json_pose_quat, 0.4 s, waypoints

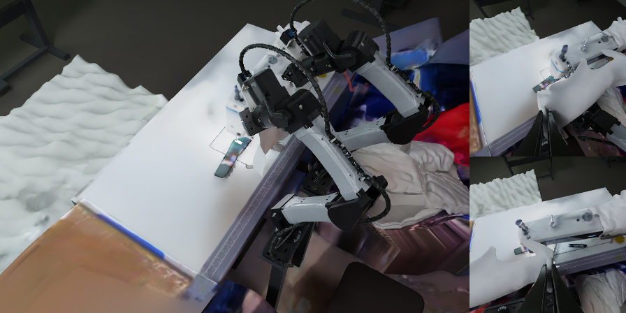R 183 -147 325, 70 -12 -71, -22 -97 -5, 9. L 189 49 326, 58 -37 -72, -48 -87 6, 9. Camera -152 687 1097, 32 -52 -79, -85 -52 0
{"right": {"position": [0.183, -0.147, 0.325], "rotation": [0.020, 0.917, -0.112, 0.383], "gripper": 0.009}, "left": {"position": [0.189, 0.049, 0.326], "rotation": [0.119, 0.901, -0.221, 0.353], "gripper": 0.009}}

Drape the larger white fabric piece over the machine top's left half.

{"right": {"position": [0.195, -0.241, 0.344], "rotation": [0.052, 0.914, -0.022, 0.401], "gripper": 0.000}, "left": {"position": [0.214, -0.045, 0.344], "rotation": [0.129, 0.911, -0.124, 0.372], "gripper": 0.000}}
